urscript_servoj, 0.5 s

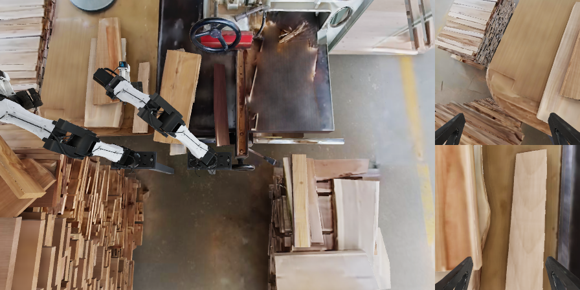R joints 54 123 98 -44 18 49, 329 191 84, 44 10 -89, 6 -99 -9, 84. L joints 67 93 95 -61 18 41, 202 526 260, 47 34 -82, 39 -91 -15, 95. Camera -112 -217 1087, 17 0 -98, 1 -100 0
servoj([0.9466, 2.1396, 1.7030, -0.7686, 0.3094, 0.8486]) # right
rq_move(28) # right
servoj([1.1689, 1.6210, 1.6555, -1.0631, 0.3089, 0.7237]) # left
rq_move(0) # left

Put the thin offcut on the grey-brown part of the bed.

servoj([0.9429, 2.1530, 1.6614, -0.8237, 0.3379, 0.8684]) # right
rq_move(26) # right
